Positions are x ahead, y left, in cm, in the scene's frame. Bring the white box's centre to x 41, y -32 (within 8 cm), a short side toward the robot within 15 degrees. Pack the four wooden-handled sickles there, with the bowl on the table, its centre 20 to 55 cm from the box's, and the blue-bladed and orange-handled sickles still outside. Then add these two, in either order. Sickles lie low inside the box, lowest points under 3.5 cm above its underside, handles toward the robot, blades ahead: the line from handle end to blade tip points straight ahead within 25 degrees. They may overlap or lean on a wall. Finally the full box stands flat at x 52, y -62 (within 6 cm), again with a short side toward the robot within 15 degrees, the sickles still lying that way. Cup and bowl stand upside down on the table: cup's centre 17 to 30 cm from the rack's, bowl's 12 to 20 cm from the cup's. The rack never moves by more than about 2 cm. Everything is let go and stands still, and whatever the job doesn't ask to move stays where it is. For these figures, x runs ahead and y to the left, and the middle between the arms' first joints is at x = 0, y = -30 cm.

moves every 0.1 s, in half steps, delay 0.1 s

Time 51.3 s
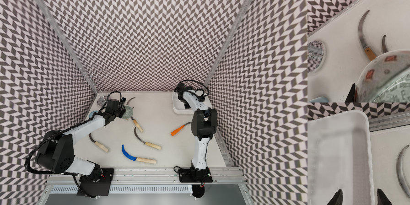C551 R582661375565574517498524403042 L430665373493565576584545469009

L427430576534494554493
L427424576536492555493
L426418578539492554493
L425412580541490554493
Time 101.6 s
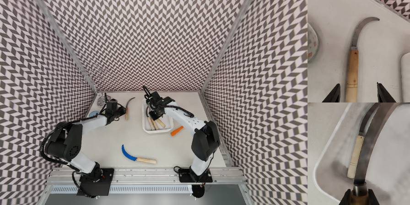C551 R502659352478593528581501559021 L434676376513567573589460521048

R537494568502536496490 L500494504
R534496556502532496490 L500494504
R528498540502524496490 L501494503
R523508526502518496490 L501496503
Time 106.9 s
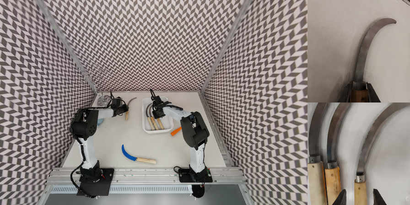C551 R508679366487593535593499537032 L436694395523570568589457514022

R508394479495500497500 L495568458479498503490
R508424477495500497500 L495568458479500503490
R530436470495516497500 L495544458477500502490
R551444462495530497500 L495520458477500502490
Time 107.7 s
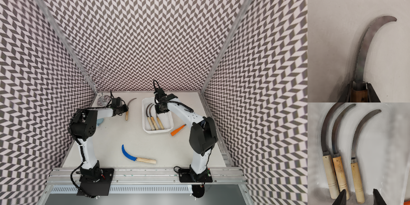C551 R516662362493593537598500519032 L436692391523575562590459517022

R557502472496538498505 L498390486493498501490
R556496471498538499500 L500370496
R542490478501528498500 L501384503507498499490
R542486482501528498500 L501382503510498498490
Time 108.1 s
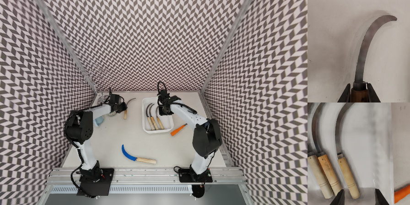C551 R523664359500593536600499502037 L436682390522579558590461519022

R545490479501530498500 L501382498507498499490
R555496473498534499500 L503370499507498499490
R544494477499526497500 L502382501510498498490
R544492477499528497500 L523384493510498498490
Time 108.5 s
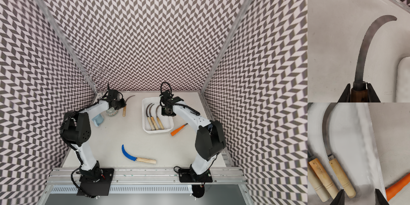C551 R529664357505593535599499487037 L436671390522579557590461520022

R547492476499530497500 L543394483507496499490
R556496471499534497500 L553398481507494499490
R560494471499536497505 L575408476510494498490
R558494470499536497505 L582420472511490496490
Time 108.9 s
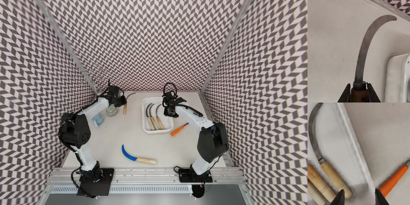C551 R535664355510593535596500473039 L443664388521580556591463520022

R557494469499536497500 L582432472511486496490
R543496474497526496500 L555438482511486494490
R543496474497528496500 L553436485514486493490
R547496471497530496500 L557434487514484493490
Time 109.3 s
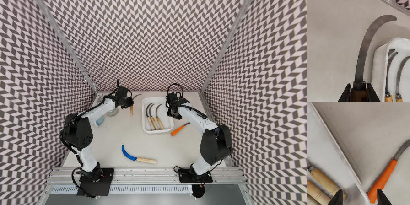C551 R541664353515593533591500459041 L456664383519581555591464521022

R556498466497534496500 L569434484514484493490
R547494471497526496500 L559434488514486493490
R544494472497526496500 L561440487514488493490
R547494471497528496500 L560450486511484494490
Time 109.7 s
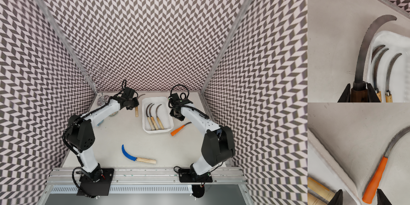C551 R547664352519593531584500446041 L467661379518580558590463522022

R554498466495532496500 L569454484511484496490
R545496470496526494500 L555460491509486495490
R543496469496526494506 L561470487506486496490
R546496468497528496506 L559478483504484497490
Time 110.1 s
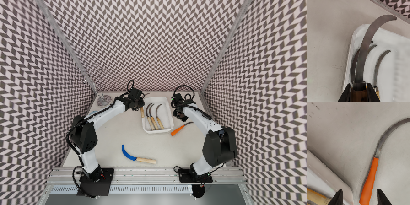C551 R553665350523593528576500435044 L478658376517578560590462524022

R555498464495532496500 L570476482505482498490
R546496468495526496500 L553474485505486498490
R541508469495526496500 L558472481506486496490
R542520467495526496500 L557472483505484498490
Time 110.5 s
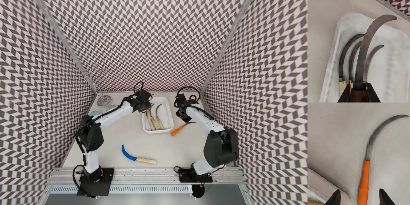C551 R559665348527593524566501425047 L489658373515579560589463526022

R549532466495530496500 L568472481508482497490
R540520477498522495500 L551476486505486498490
R527522486502514496500 L553478476505486498490
R516528494502508496500 L554476479504484500490
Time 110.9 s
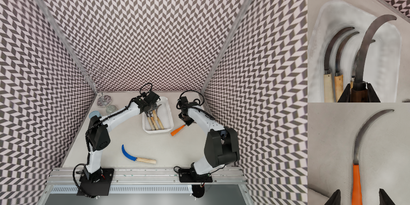C551 R565671344529594518556499417047 L499658370513578561588463528022

R515540492500506496500 L567472479505484498490
R511528494 L549476481505486498490
R511516496 L542490476503488499490
R510506498 L532498480504486502490
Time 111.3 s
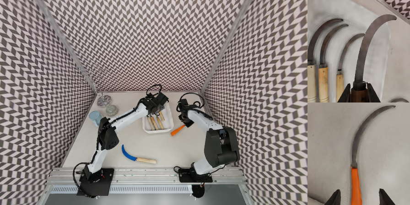C551 R565675344529594520555500417047 L510657367512578562587462531022

R510506494498502495500 L535498486504486500490
R511506490495502496500 L534498485504486500490
R510506487494502495500 L523494484504490502490
R510506487494500495500 L507494490504490500490
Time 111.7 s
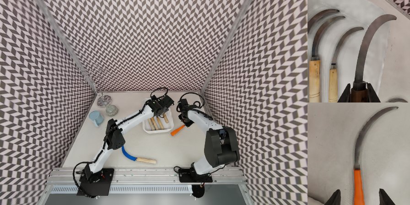C551 R565675345529593521555502416047 L517661366510578562586462534022

R509506486494500495500 L494496495506490501490
R509506486494500495500 L491498500506492501490
R509506486494500495500 L493496501507492499490
R509506486494500495500 L498486504509494495490
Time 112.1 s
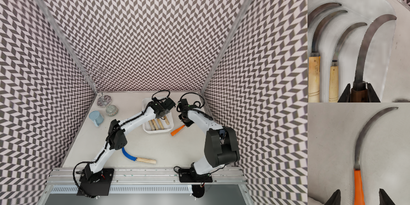C551 R565675345529593521555502416047 L516665364507579560587466535022

R509506486494500495500 L500486504510494494490
R509506485492500494500 L499482502510494494490
R509506485492500494500 L500472504510494494490
R509506486494500495500 L500458504512494493490
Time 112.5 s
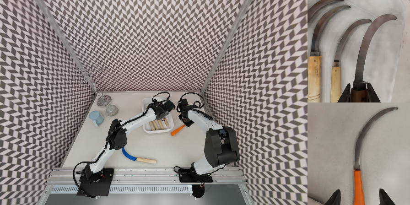C551 R565675345530593521555502416047 L516670364506580559588467536022

R507506486493500497500 L502452505513494491490
R507506486493500497500 L500454504512494493490
R506504487493500497500 L499452502511494492490
R506504487493500497500 L499450502511494492490
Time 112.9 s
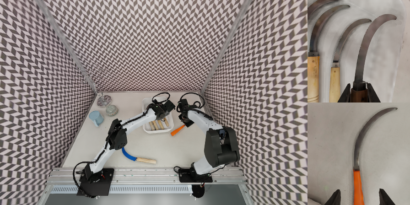C551 R565675345530593521555501416047 L517670365506580560587466535022

R506504487493500497500 L499450502510494494490
R506504487493500497500 L499450502510494494490
R506504487493500497500 L499450502510494494490
R505504489495500497500 L497450501510494494490
R506504492 L497450501510494494490
R504504495 L499452502510496494490
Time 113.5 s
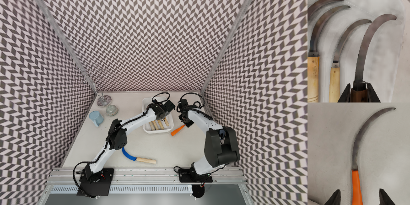C551 R566675344531593520554500416047 L516670365506579561587466536022

R502502496 L500454500510496494490
R502502496 L500454500510496494490
R502504496 L500454500510496494490
R502504496 L500454500510496494490
R502504496 L500454500508498493490
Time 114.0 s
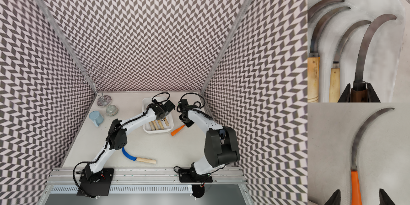C551 R566675344531593520554500416047 L516670365505579561587466536022

R502502496 L501456498508498493490
R502502496 L501460498507498494490
R502502496 L501464498507498494490
R502502496 L501466498507498494490
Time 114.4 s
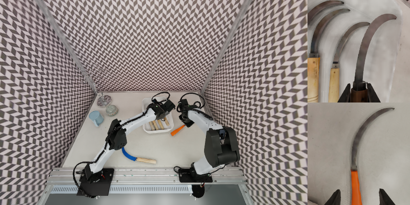C551 R566675344531593520554500416047 L516668365506578562586465536022

R502502496 L501466498505498494490
R501502498 L501466498505498494490
L501466498505498494490
L501466498504498495490
L501466498506500496490
L501468498506500496490
L501470498506500496490
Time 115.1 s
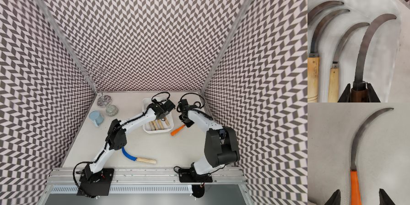C551 R566675344531593519554499416047 L516668365506578562586464537022

L500472500504500495490
L500478500
L500482500
L500482500
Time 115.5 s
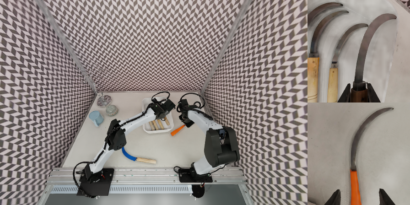C551 R566676344531593519554499416047 L516666365506578563586463536021

L500482500
L500500500
L499520502
L499548502
L502564505
L505550509504498495490
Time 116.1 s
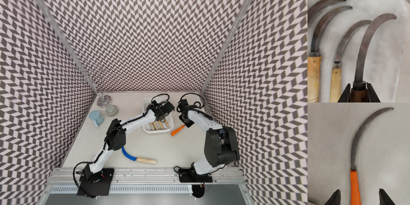C551 R566676344531593519554499416047 L515675364505579562586466537021

L507546512508498493490
L510552516508498493490
L506560511504498495490
L504556511
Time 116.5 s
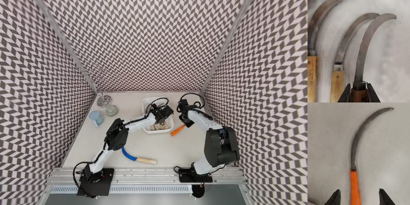C551 R566676344531593519554499416047 L515682364506578563586463536021

R489516499496498505500 L504556511
R478530499490496511500 L500566509
R461552497486494520500 L496562505
R446568497484492530500 L494556504
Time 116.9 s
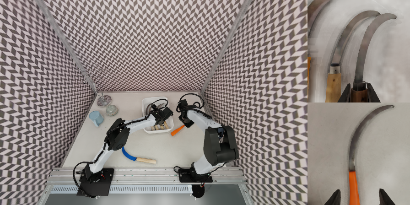C551 R565679343530594515555496416047 L517685365509576565584460536021

R453552498490492526500 L495546502
R462552502494494522500 L494540504498500504514
R471550506500496518500 L494540504497500505513
R476554509502498514500 L492540503497500505511
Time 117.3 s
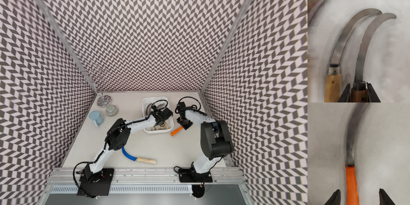C551 R561688342522597509557494418047 L517685366510575565584458535033

R481554509504498511500 L490542498497500507500
R481538513505498509500 L488520497496500509500
R482524516506498510500 L485496495493500510500
R483514517506498510500 L484468497493498510500
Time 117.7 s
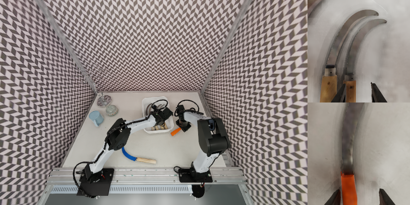C551 R561696341521597508557494418047 L518685366510575565584458535033

R484512510505498509500 L486440498496498509500
R486512507503498508500 L486424498497500507500
R485512504501498507500 L481450493496500509500
R486518502501498507500 L477448492494500508500
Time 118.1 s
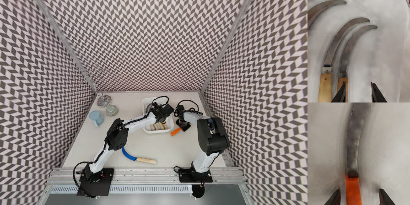C551 R561696342520597509557496418047 L519674367510574566583457535033

R486524502501500507500 L477446492493500510500
R486522502501500507460 L476436491493500510500
R486522502501500507460 L476432491494500508500
R490522493497500505473 L454456481491504514500
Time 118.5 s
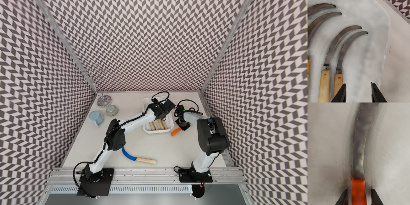C551 R560696344519597513557499418019 L519662367511574566583456535033

R488520488494498504482 L435474474490506517500
R489520486494498504482 L423482466488510521500
R491520487494500504482 L421482470489512519500
R491494487494500504490 L420494473490512517500
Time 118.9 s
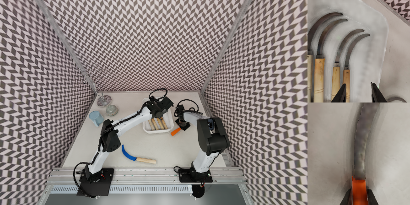C551 R560696344519597513557499418019 L511655362509576565586461533033

R491470487494500504490 L416506472489514519500
R490440489496500505490 L428514475488514516505
R490412493496500505490 L443512480490514513505
R487386505504500506490 L452510484491514509500
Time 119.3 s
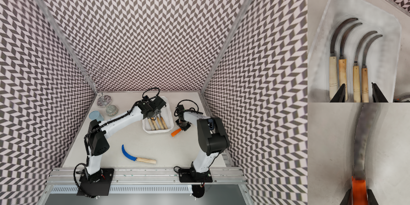C551 R560693342520598507557494418019 L499653358506578562590469531037

R487402509508500506490 L466514488492512507500
R488404503506500507490 L464514487494512508500
R489404495502500505490 L462512487494510508500
R488390497502500505490 L453514482491512509500
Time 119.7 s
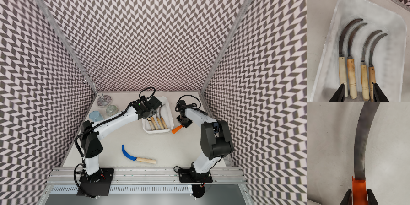C551 R560681343520598508557495418019 L493653356506579561592472527037

R488402501506500507490 L461510488492510507500
R478402501506490507490 L456508486492510507500
R469404501502482505490 L451512481491512509500
R463406504502478505490 L450516479490512511500
